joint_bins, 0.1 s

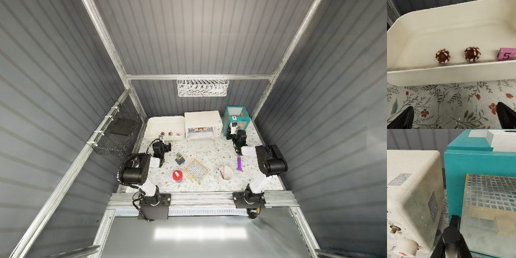R joints 5 101 42 45 -4 -1, 479 -246 145, 95 16 -25, 17 -99 0, 15. L joints -4 94 25 44 -10 2, 399 306 74, 90 11 -43, 6 -99 -11, 93. Camera -115 49 882, 63 0 -77, -1 -100 -1

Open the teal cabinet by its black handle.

127 123 122 129 128 128 34 128 128 128 128 128 128 255
